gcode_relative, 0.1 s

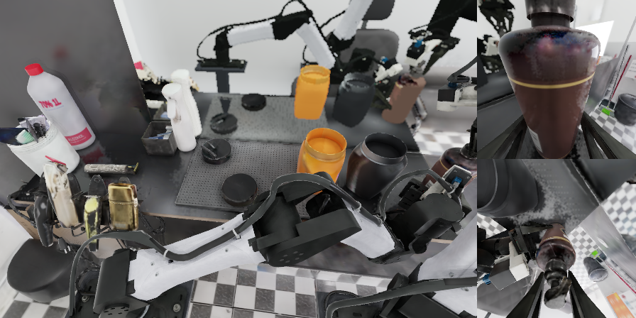R 301 -424 177, 3 2 -100, 67 -74 0, 32. L 293 -411 54, 76 -64 -5, -64 -76 -1, 71. Camera -105 -2 539, 69 10 -72, 10 -99 -4

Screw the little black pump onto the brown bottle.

T1 G91 G1 X-0.1 Y0.4 Z-0.6 A0.0 B0.1 C-4.1 S22.2
T2 G91 G1 X0.0 Y0.0 Z0.0 A0.0 B0.0 C0.0 S65.5
